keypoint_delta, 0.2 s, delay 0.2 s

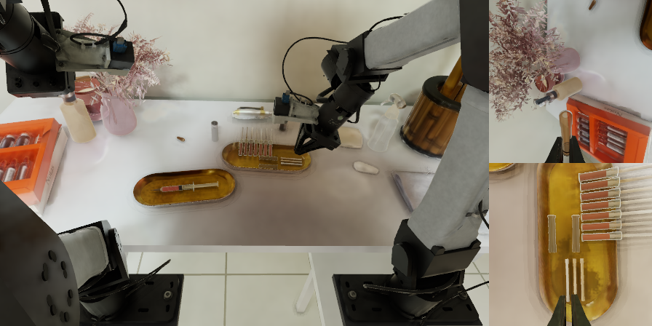R 140 434 495, -44 90 5, 6 -3 100, 7. L -262 230 409, -13 75 65, 14 66 -74, 7. Camera 486, 3 70 72, 100 -4 0

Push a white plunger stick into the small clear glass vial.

R502517498499500504498500495 L500500500499495505501505494
